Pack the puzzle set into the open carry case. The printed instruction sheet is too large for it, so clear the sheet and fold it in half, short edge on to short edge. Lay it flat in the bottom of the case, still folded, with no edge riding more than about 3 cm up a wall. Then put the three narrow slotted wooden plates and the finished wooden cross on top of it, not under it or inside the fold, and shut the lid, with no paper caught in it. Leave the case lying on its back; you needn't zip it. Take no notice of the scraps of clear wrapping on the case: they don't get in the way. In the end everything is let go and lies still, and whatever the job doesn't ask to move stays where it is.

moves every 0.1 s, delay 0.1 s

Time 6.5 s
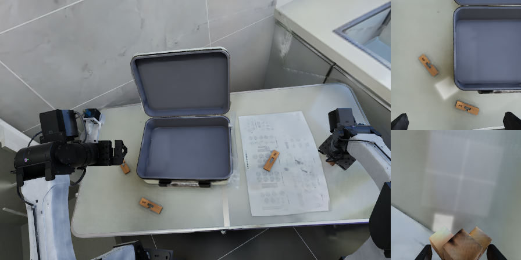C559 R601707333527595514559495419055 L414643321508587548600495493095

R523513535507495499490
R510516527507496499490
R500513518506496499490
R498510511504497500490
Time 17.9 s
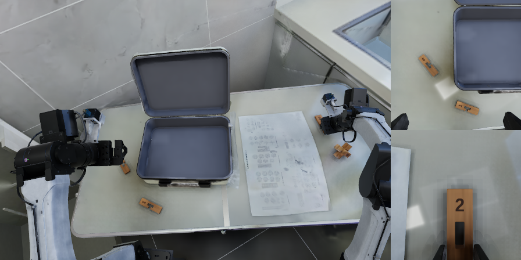C559 R600717369495591542599500513043 L414643321508587548600495493095

R499468493497499500500
R482460502503485497500
R466455513510471494500
R446463516515458491500
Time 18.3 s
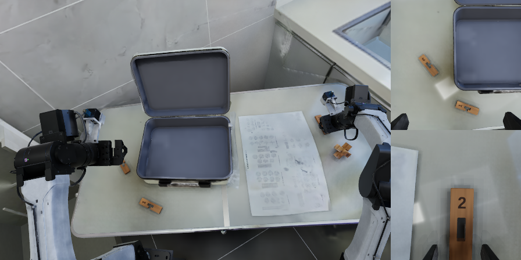C559 R598714369493591540598499519044 L414643321508587548600495493095

R435468518518450490500
R432472518519448490500
R435475518519447490500
R438479517518448490495
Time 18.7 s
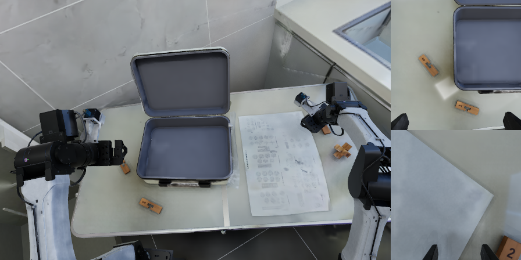C559 R578711373480588544578487561044 L414643321508587548600495493095

R439487516517448490495
R438502507512448490495
R438512499507447490500
R448500504508457492500
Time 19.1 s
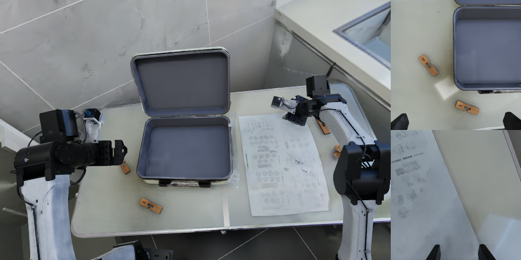C559 R557709381464583543530466589038 L414643321508587548600495493095

R458484510510468495500
R477480505507481498500
R491483499504490499500
R499494492499495500500
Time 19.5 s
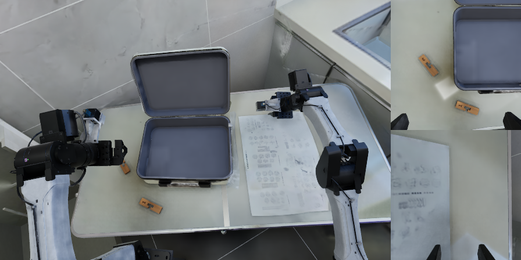C559 R546705387457580542503455589038 L414643321508587548600495493095

R501500491497498500500
R501499492497499500500
R501499493497499501500
R501498494
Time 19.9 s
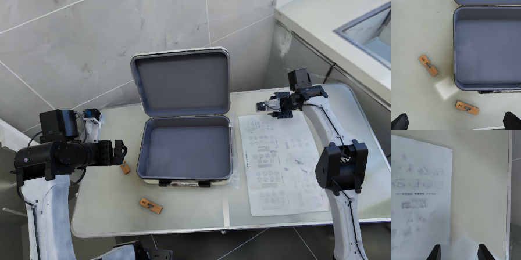C559 R546706385457581540501456590038 L414643321508587548600495493095

R501497496
R500496498
R501496500
R501496501
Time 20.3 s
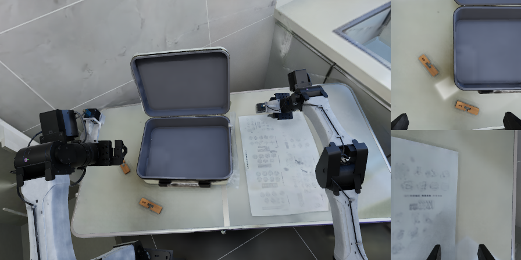C559 R546706384456581538501458591038 L414643321508587548600495493095

R501496501
R501495502
R501495502
R501496502
R501495502
R501496502
R500509504499501499500
R498523507498501499500
R497531508497501499500
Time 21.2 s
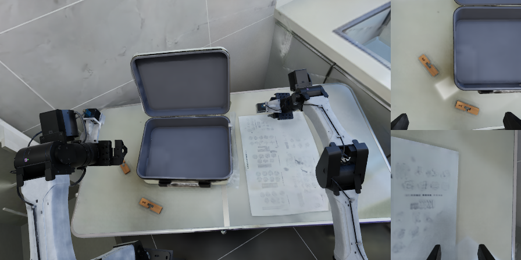C559 R546705384456581539501457590038 L414643321508587548600495493095

R497545505494502499500
R497546503493502499500
R497536503495502499500
R497522504
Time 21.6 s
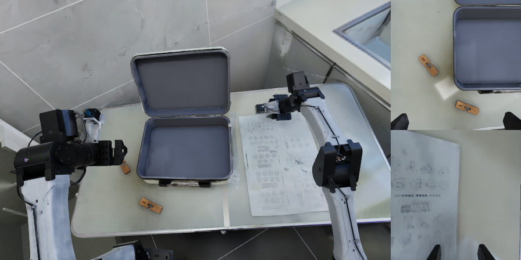C559 R546712386456582537501459591038 L414643321508587548600495493095

R497515503
R498514502
R498516501
R498519499497501499500
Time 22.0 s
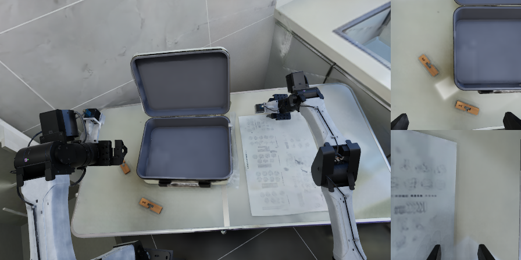C559 R546712387456581538501458591038 L414643321508587548600495493095

R498519499497501499500
R499517500497501499500
R500513501
R500506501
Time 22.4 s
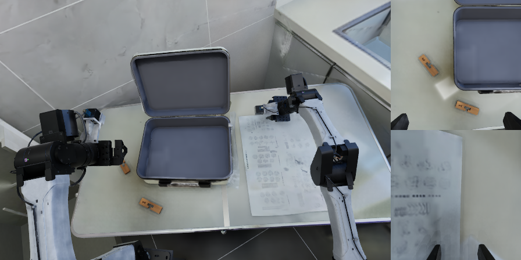C559 R546717387456582536502461592038 L414643321508587548600495493095

hold
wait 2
R500502500
R500504501501500500500
R500505500501500500463
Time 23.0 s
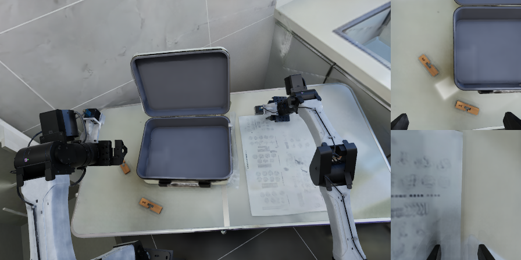C559 R546717388457582536503461592038 L414643321508587548600495493095

R500506500500500500463
R500503500501500500485
hold
hold
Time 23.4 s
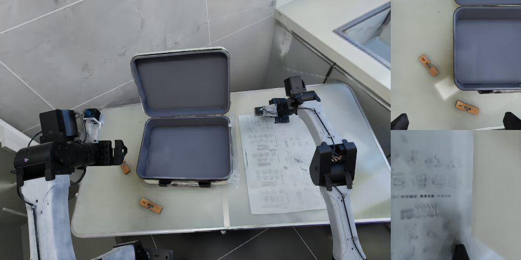C559 R546719387456583536503462592000 L414643321508587548600495493095

hold
hold
hold
hold
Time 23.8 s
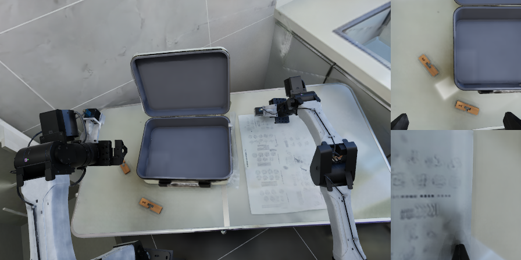C559 R546719387456582536503461592000 L414643321508587548600495493095

hold
hold
hold
hold
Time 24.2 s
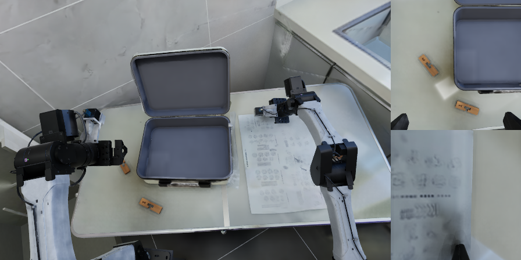C559 R546719387456582537503460592000 L414643321508587548600495493095

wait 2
R500496498499500499522
R499494496497500499522
R499493497498500499540
R497495498497500500527
R496501499498499501516
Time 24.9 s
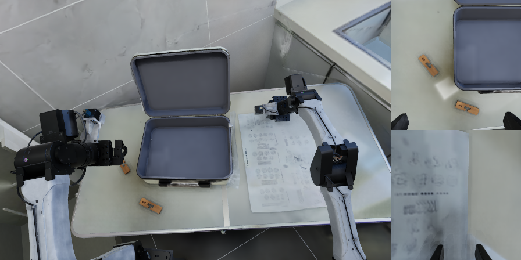C559 R546716388458583538503459591039 L414643321508587548600495493095

R495504501499499502500
R496511497498499502500
R496513496497499502500
R496511494497499502500
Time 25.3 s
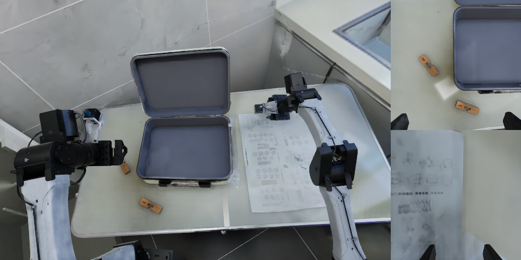C559 R546715389459582539503458591048 L414643321508587548600495493095

R496504494497499502500
R496503486495500502500
R497503479492500502500
R498506467487501502500
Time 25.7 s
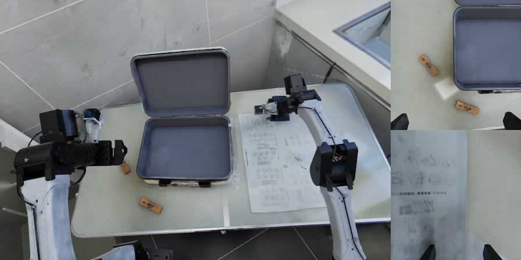C559 R546716388459582539503458591048 L414643321508587548600495493095

R499509458481501501500
R499512449476502501500
R499516444471502501500
R500517439467501501500
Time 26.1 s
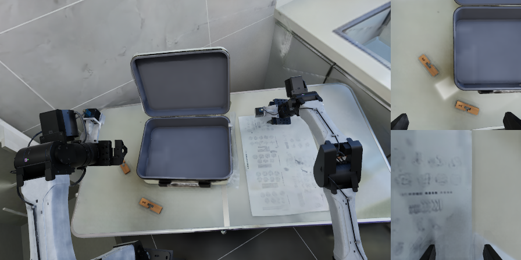C559 R547716383459585534506465593048 L414643321508587548600495493095

R500519437464501501500
R499518441466501501500
R498516454471501502500
R496513466479500502500
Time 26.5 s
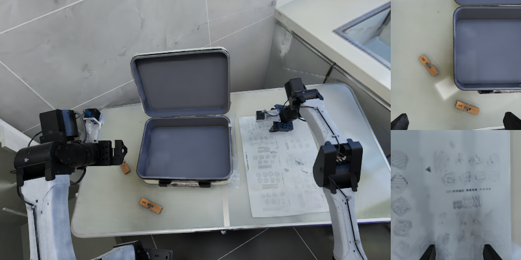C559 R547717372460590517508485599048 L414643321508587548600495493095

R495510476485500503500
R495509479488500503500
R495509481489499503500
R495509483490499503500
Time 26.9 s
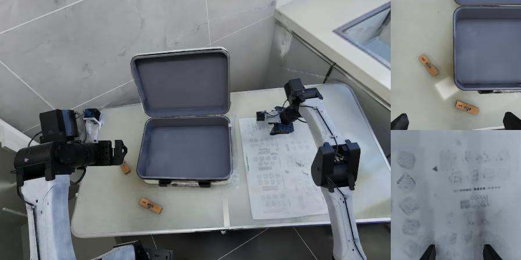C559 R547718369461591511508492599048 L414643321508587548600495493095

R494509484490499503500
R494509485491499503500
R494509486492499504500
R494508486492499503500
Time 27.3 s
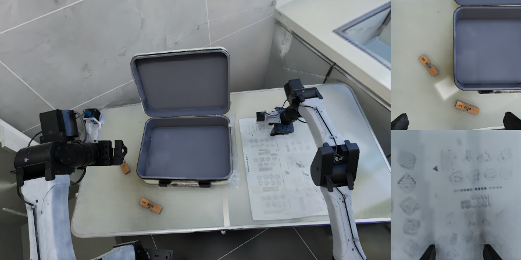C559 R547718368460591509508494599048 L414643321508587548600495493095

R495508488493499503500
R497507491495499502500
R498507492496499501500
R500507494497500500500
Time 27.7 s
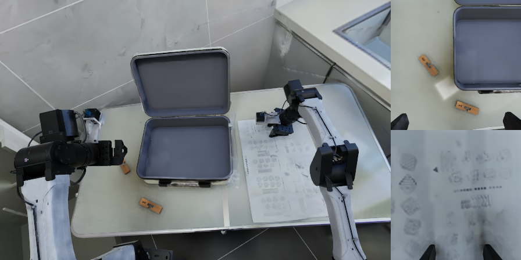C559 R546718367457590506508498600048 L414643321508587548600495493095

R501506495
R501506496
R501506496
R501506496498499497500
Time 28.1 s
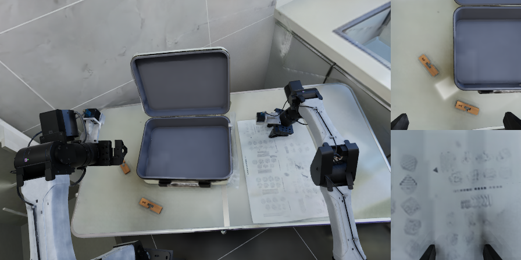C559 R546718367455589505509499600048 L414643321508587548600495493095

R501506496498499497500
R501505496498499497500
R501505496498499497500
R501505496499499497500
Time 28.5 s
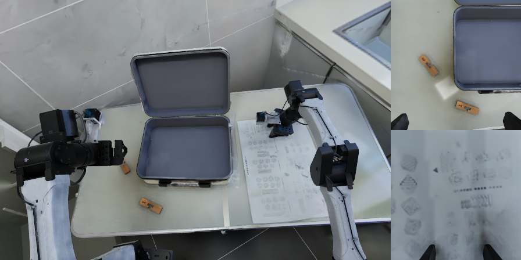C559 R546718367455589505509499600048 L414643321508587548600495493095

R501505497
R502505497
R502505497
R502505497
R500491500501503501500
R499476503503506504500
R496474516505512509500
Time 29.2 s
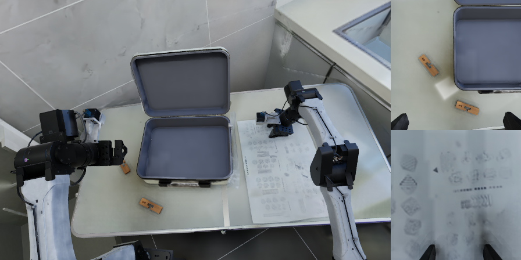C559 R546718366455589505510500600048 L414643321508587548600495493095

R494474530508516513500
R492473545512519516500
R491473557516521518500
R493480558516519515500
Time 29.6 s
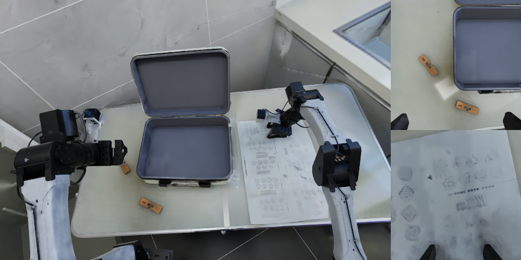C559 R543718368448585508524505597048 L414643321508587548600495493095

R496487552514516513500
R501494540510510509500
R504500533508506506500
R507503528509504503500
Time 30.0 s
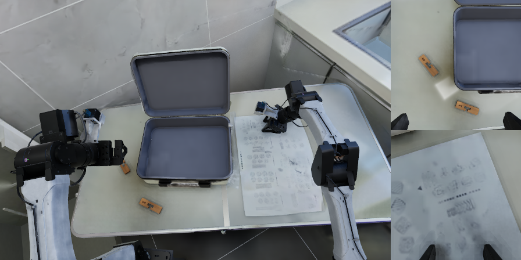C559 R540718375442580515532505594048 L414643321508587548600495493095

R509504522508504501500
R511504519508504500500
R512503519508504498500
R512503520508505496500
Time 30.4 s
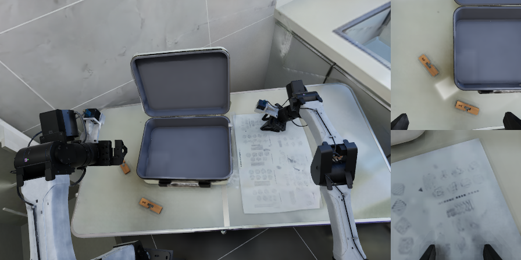C559 R540718376437576517532506594048 L414643321508587548600495493095

R512504519508505495500
R512504519508505495500
R512504520508504495500
R512503519507504495500
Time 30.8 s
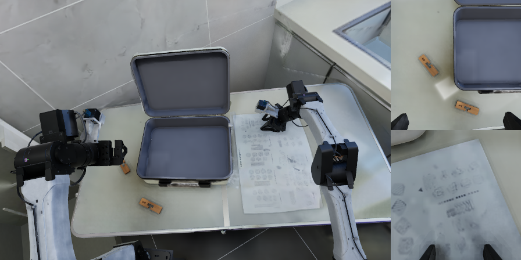C559 R540718376437576517532506595048 L414643321508587548600495493095

R512503520507504495500
R512504520507505495500
R512503519507504496500
R512504518507504496500
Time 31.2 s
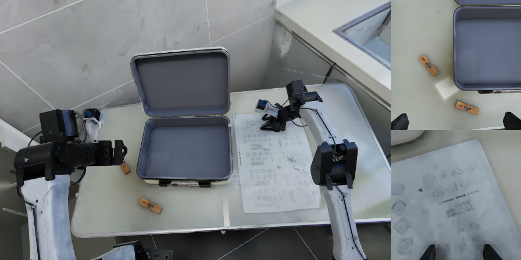C559 R540718377437576517532506594048 L414643321508587548600495493095

R512503518507504496500
R510503517507504496500
R510503516507503496500
R510503516507503496500
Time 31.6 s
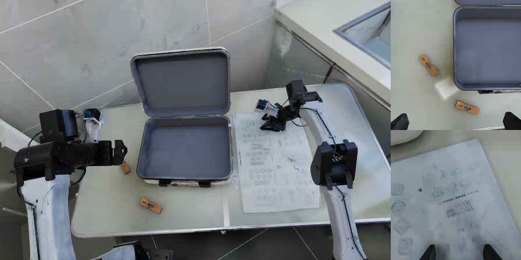C559 R540718377437576517533505594048 L414643321508587548600495493095

R510503516507503496500
R510503516507503496500
R510503516507503496500
R511503516507503496500
R510503516507503496500
R510503516507503496500
R510503516507503496500
R505502507504501494500
R500502498502499493500
R505498498504499493500
R510494498507500494500
R514494494506500495500
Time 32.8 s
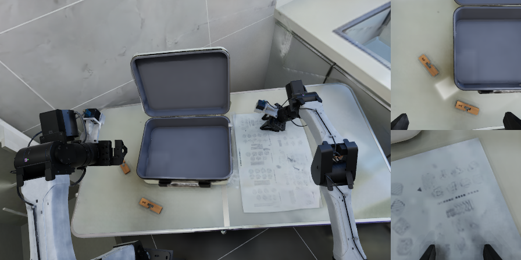C559 R540718377438577519533503594048 L414643321508587548600495493095

R518495488504500496500
R522497483501500495500
R523499479500499495500
R524500478498499496500
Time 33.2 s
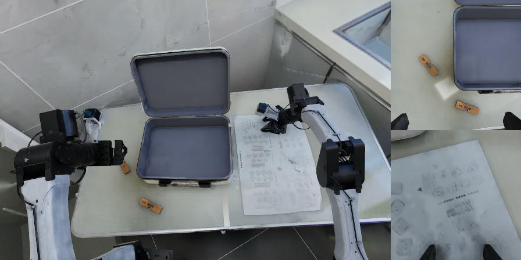C559 R540718374439576522533499594048 L414643321508587548600495493095

R524502479497499496500
R521497481496499496500
R518491482495500495500
R517482483494500495500
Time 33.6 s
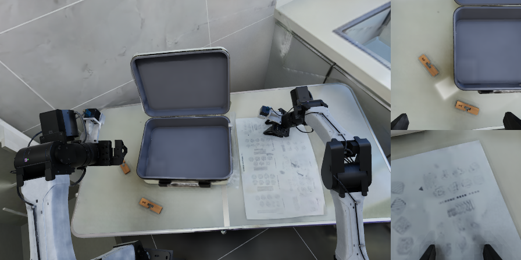C559 R542718371438576521532500595048 L414643321508587548600495493095

R517473482493500495500
R516465487495500495500
R513457495498500497500
R508458508504501500500
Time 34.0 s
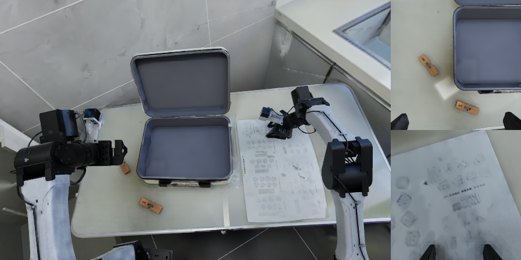C559 R545717365444582513533508594048 L414643321508587548600495493095

R501460522510501502500
R497469529512501504500
R494474532512501504500
R492477532512501505500
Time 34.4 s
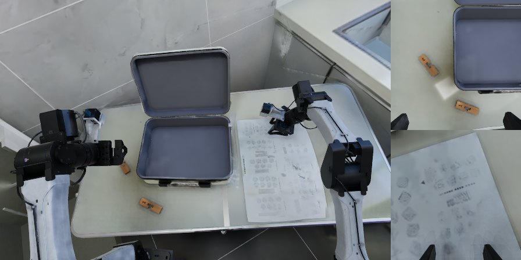C559 R546714369446582516534505594048 L414643321508587548600495493095

R492476531512502505500
R491474528512501506500
R490472526513501506500
R491469522513500505500
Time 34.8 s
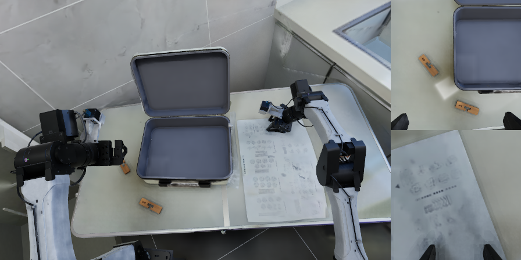C559 R546718374446582518536503593048 L414643321508587548600495493095

R492466520512499505500
R493466518512499505500
R494466517511499505500
R495467514510499505500
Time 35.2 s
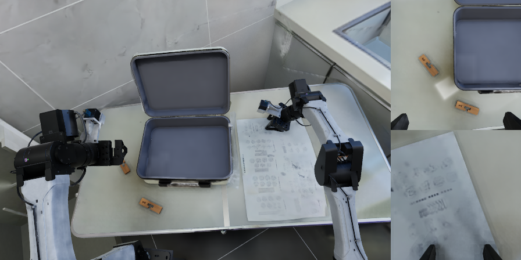C559 R545718376446582520537501593048 L414643321508587548600495493095

R495467514510499505500
R495468513510499505500
R495471511508499505500
R496475507506499504500
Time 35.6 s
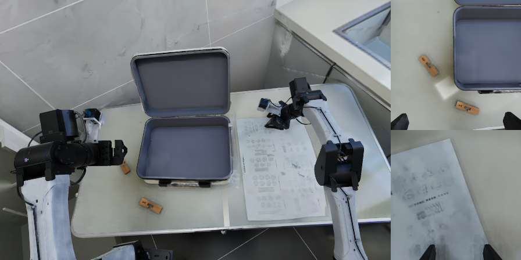C559 R544716378445581523537498593048 L414643321508587548600495493095

R498478505505499503500
R499485502503500502500
R501489501
R501493500
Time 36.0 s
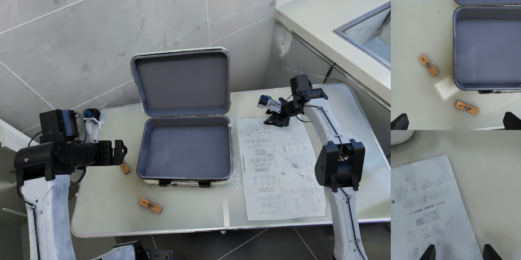C559 R543710380443577527536494593048 L414643321508587548600495493095

R501499499
R501505498
R501507497
R501507498
